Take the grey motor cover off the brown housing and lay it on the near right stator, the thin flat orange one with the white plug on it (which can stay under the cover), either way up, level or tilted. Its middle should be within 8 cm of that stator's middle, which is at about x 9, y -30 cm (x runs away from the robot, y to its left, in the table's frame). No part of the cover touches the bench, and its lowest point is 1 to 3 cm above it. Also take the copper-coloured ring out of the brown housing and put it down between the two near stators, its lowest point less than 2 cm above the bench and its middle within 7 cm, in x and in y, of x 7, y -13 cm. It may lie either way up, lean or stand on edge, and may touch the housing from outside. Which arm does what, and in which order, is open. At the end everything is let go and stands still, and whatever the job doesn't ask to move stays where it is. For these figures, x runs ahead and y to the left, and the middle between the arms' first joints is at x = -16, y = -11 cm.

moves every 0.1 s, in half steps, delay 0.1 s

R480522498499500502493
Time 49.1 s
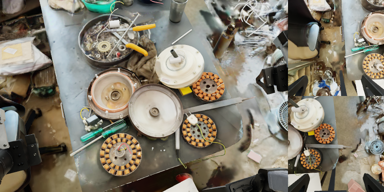C567 R594656332488589544597500525092 L423651280484586548596503526092

R458544495499500504493
R459540495
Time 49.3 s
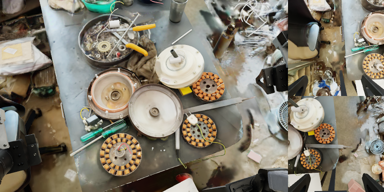C567 R592660331487591541596502526086 L423651280484586548596503526092

R455532496504502506488
R455528502508506507489
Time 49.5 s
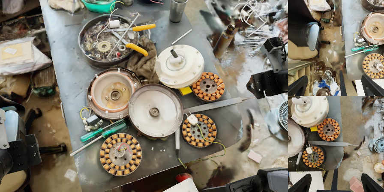C567 R588664330486591538596503528083 L423651280484586548596503526092

R444542497506504508494
R458530501506504506500
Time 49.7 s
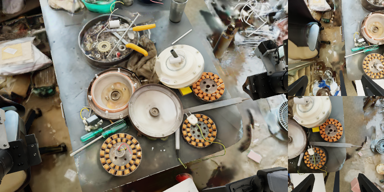C567 R583669329484591537596505528075 L423651280484586548596503526092

R456530505508506507489
R452532506510506507489
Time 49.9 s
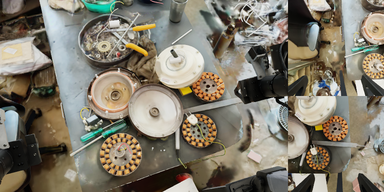C567 R580673329483592536596507528069 L423651280484586548596503526092

R441544500508506509494
R457530503508506507500
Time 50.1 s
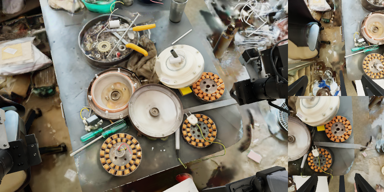C567 R576677328482592536595508529064 L423651280484586548596503526092

R456530507508508509489
R451532508508508509489
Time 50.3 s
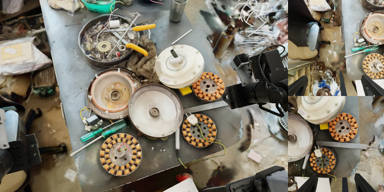C567 R572681328480591535595509528058 L423651280484586548596503526092

R441546502506506508494
R455534504506506508500
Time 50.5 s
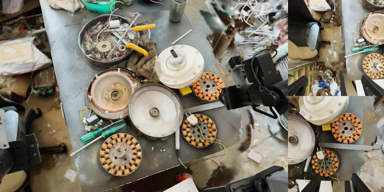C567 R568684327479591535595511529053 L423651280484586548596503526092

R453538510506506508489
R449546515504506508489
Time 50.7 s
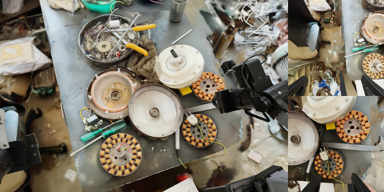C567 R564688326477591535595512529050 L423651280484586548596503526092

R436560511502504507494
R451548509503506505500
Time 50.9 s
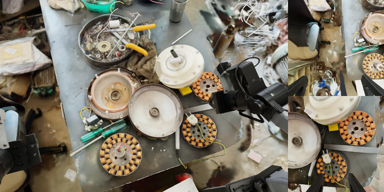C567 R559693326476591534595514529042 L423651280484586548596503526092

R451544516504506508489
R451540522506506508489
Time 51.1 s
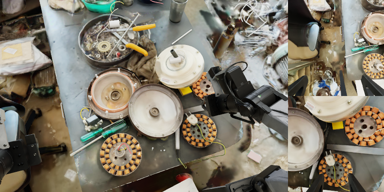C567 R555697326475591534595515529037 L423651280484586548596503526092

R449546521504504508494
R455544517503504505500
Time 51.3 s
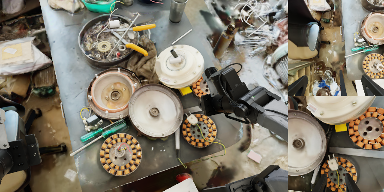C567 R552701327473590534594517529032 L423651280484586548596503526092

R463530516503504505500
R470522516504504506493
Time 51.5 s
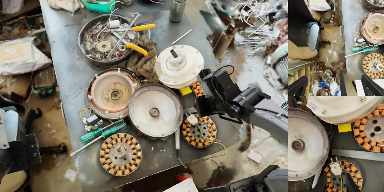C567 R549704328473590533594518529031 L423651280484586548596503526092

R475520513503504503493
R478520510
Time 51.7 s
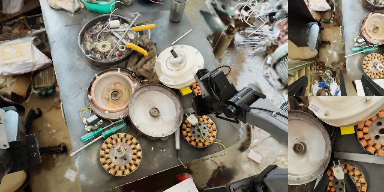C567 R547705329471589534594519528025 L423651280484586548596503526092

R480520508
R485518508502502501500
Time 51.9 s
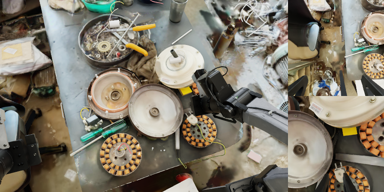C567 R546706329471590534594520528025 L423651280484586548596503526092

R485516508
R485516508501502503500
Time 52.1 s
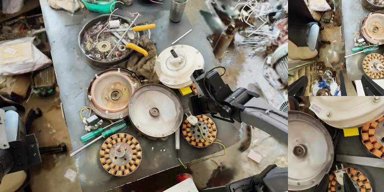C567 R544707330471589534594520528025 L423651280484586548596503526092

R486518504
R491514503
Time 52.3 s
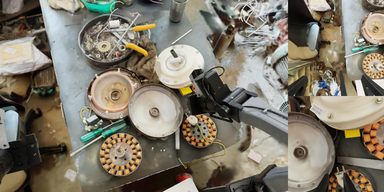C567 R544708331470589534594521528025 L423651280484586548596503526092

R494510500
R494508498
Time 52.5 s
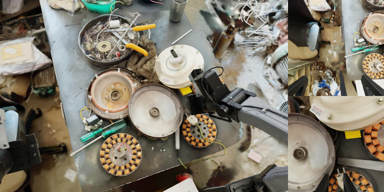C567 R543708331470589535594521528025 L423651280484586548596503526092

R495508496
R495510496
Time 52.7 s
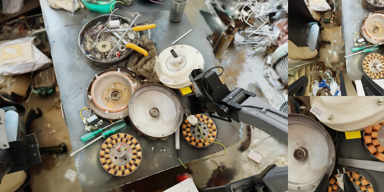C567 R543708331470589535594521527025 L423651280484586548596503526092

R497510497
R501506498
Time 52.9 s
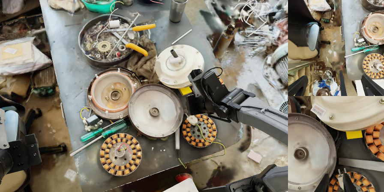C567 R542709331470589534594521528025 L423651280484586548596503526092

hold
hold
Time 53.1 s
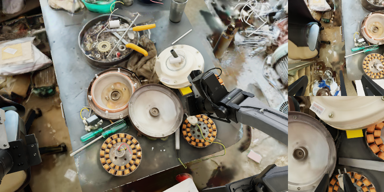C567 R542710331470589534594521527025 L423651280484586548596503526092

hold
R493518508
R485538514
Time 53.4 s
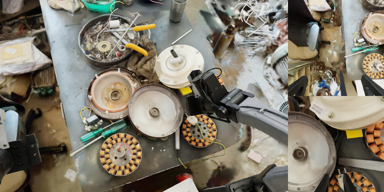C567 R542710331470589535594521527025 L423651280484586548596503526092

R480552517
R480550517502500501500
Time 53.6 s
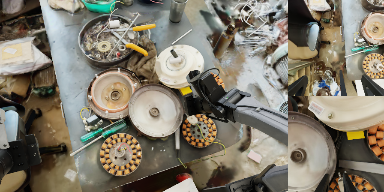C567 R541715332471590533594520527025 L423651280484586548596503526092

R479534519505502504500
R481522521507502504500
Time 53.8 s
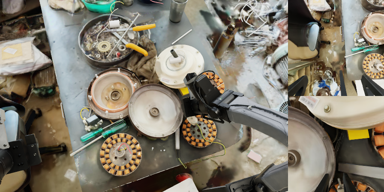C567 R540719332471590533594520527025 L423651280484586548596503526092

R483516520505502504500
R489516515
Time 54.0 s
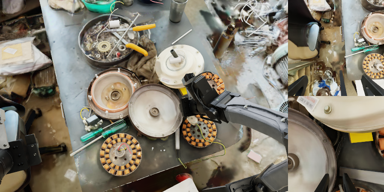C567 R539721334471589535594520527025 L423651280484586548596503526092

R491514514
R492514512
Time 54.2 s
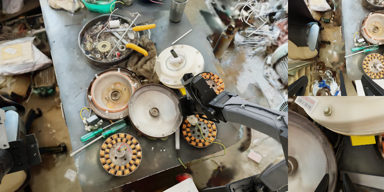C567 R538722334471589535594521527025 L423651280484586548596503526092

R493516510
R493514510
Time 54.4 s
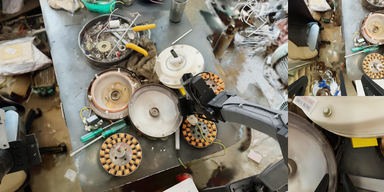C567 R538723335470589535594521527025 L423651280484586548596503526092

R495510509
R496504505
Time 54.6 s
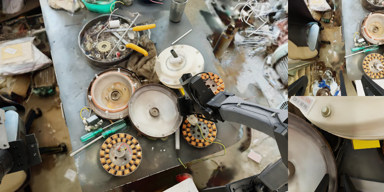C567 R537724335471589535594521527025 L423651280484586548596503526092

R498500506
hold
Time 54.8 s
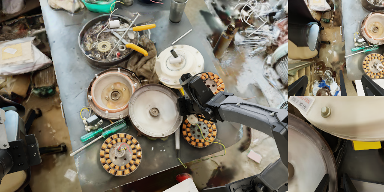C567 R537724336470589535594521527025 L423651280484586548596503526092

hold
hold
R499500502500500500475
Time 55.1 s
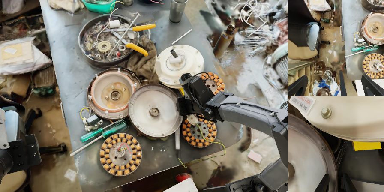C567 R537724336470589535594521527025 L423651280484586548596503526092

R499500502500500500475
R499500502500500500492
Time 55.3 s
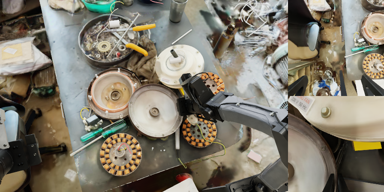C567 R537724336470589535594521527003 L423651280484586548596503526092

hold
hold
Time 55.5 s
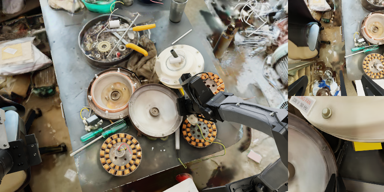C567 R537724336470589535594521527003 L423651280484586548596503526092

hold
R502490501
R503480499
R503464497
R506446496
R506432494
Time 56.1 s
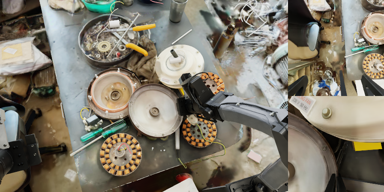C567 R537724336471589535594521527003 L423651280484586548596503526092

R507422492
R501428496505500504497
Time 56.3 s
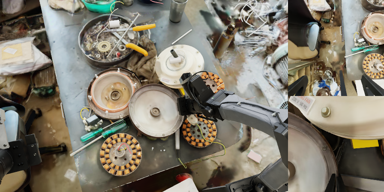C567 R539723334474591533595518526003 L423651280484586548596503526092

R493432502508498509497
R484436510509498511497
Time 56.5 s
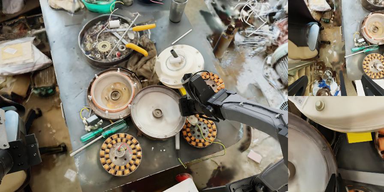C567 R541722333477592531596515525003 L423651280484586548596503526092

R477434514512496516497
R474434515512496516497
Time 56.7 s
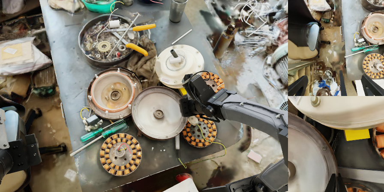C567 R541722333477592531596515525003 L423651280484586548596503526092

R474434515512496516497
R474438517512498516497
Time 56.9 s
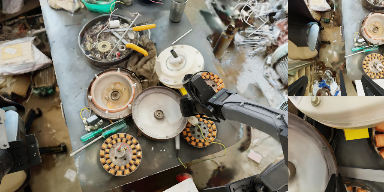C567 R541720333477592531596515525003 L423651280484586548596503526092

R476450515512498516497
R482472509507498511497
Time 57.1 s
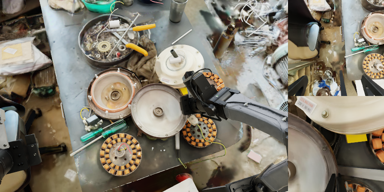C567 R540715335474590535595517526003 L423651280484586548596503526092

R489492503502498507497
R489502501
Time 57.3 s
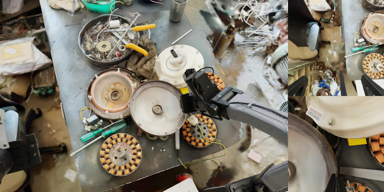C567 R539714335473589536595518526003 L423651280484586548596503526092

R491502501
R492502504
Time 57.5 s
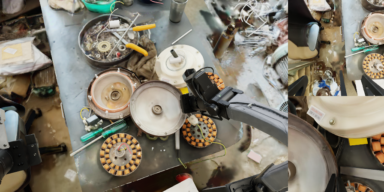C567 R539714334472589536595519526003 L423651280484586548596503526092

R494502504
R495502503
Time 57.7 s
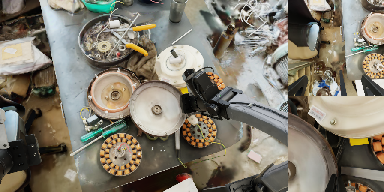C567 R538714335471589536594520527003 L423651280484586548596503526092

R497504501
R500506500
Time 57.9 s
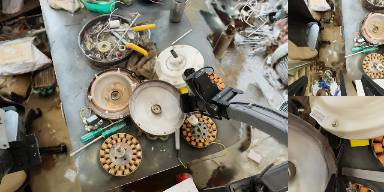C567 R538713335470588536594520527003 L423651280484586548596503526092

R501506498
R501506498
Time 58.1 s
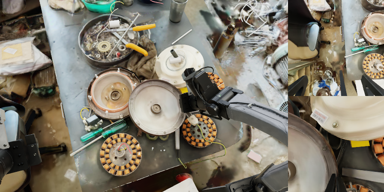C567 R538713335470588537594521527003 L423651280484586548596503526092

R503508497
R503508497
R503508499
R503506499
R503506499
R503506499
R530508491 L510516522498504499495
R558508483 L518530542497508501495
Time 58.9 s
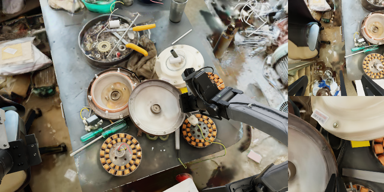C567 R538713335470588537594521527003 L423651280484586548597503526091

R586508475497500495497 L526542563497512501489
R601494472 L522544576499510502492
